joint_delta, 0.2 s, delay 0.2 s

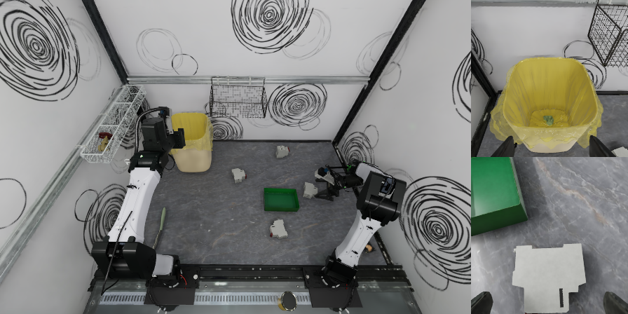R joints -25 119 83 -61 -43 -97, 373 -348 57, 20 66 -72, 94 -33 -4, 90. L joints 0 80 86 -28 -1 0, 435 301 375, 93 -1 -37, -1 -100 0, 59. Camera -130 64 888, 65 0 -76, 0 -100 0

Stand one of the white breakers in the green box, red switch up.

R506530478552483451501 L500500500500500500499
